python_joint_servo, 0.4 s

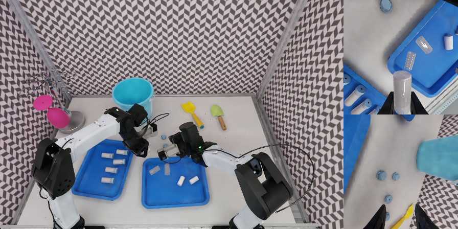R joints 32 92 49 4 -6 -91, 359 -56 106, 58 50 -64, 54 35 77, 41. L joints -33 106 89 -67 14 8, 289 70 121, -7 -26 -96, -66 -71 24, 22. Camera -124 -63 881, 64 1 -77, 0 -100 -1
right.servo_j([0.559, 1.603, 0.857, 0.063, -0.113, -1.584])
right.gripper.move(0.041)
left.servo_j([-0.569, 1.852, 1.551, -1.166, 0.245, 0.147])
left.gripper.move(0.022)

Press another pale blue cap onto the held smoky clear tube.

right.servo_j([0.412, 1.845, 1.315, -0.712, -0.124, -1.357])
right.gripper.move(0.042)
left.servo_j([-0.585, 1.773, 1.503, -1.086, 0.030, 0.397])
left.gripper.move(0.017)
